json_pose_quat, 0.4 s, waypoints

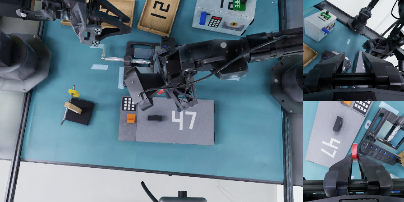R -85 -26 168, -1 8 -100, 88 48 3, 7. L 29 91 285, 7 -94 -35, -86 -24 45, 35. Camera -250 14 790, 20 1 -98, 8 -100 1
{"right": {"position": [-0.085, -0.026, 0.168], "rotation": [0.026, -0.508, -0.860, -0.033], "gripper": 0.007}, "left": {"position": [0.029, 0.091, 0.285], "rotation": [0.480, 0.722, -0.389, 0.311], "gripper": 0.035}}

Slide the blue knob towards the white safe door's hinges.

{"right": {"position": [-0.016, -0.113, 0.153], "rotation": [-0.124, -0.363, -0.923, 0.023], "gripper": 0.000}, "left": {"position": [0.069, 0.034, 0.271], "rotation": [0.440, 0.837, -0.254, 0.204], "gripper": 0.034}}
